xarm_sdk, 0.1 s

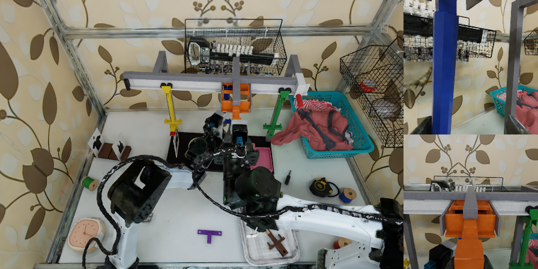R 279 -29 412, 99 -7 14, -7 -100 0, 22. L 448 -36 271, 80 -54 26, -56 -83 -1, 68. Camera -115 49 881, 62 2 -78, 0 -100 -2
right.set_servo_cartesian([279.2, -28.8, 412.2, 0.8, -81.9, 175.0])
right.set_gripper_position(202)
left.set_servo_cartesian([447.8, -36.0, 271.1, -1.8, -75.0, 147.8])
left.set_gripper_position(615)

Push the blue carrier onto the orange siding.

right.set_servo_cartesian([279.3, -28.8, 412.2, 0.3, -81.9, 175.4])
right.set_gripper_position(158)
left.set_servo_cartesian([430.0, -25.0, 285.8, -0.9, -72.9, 146.5])
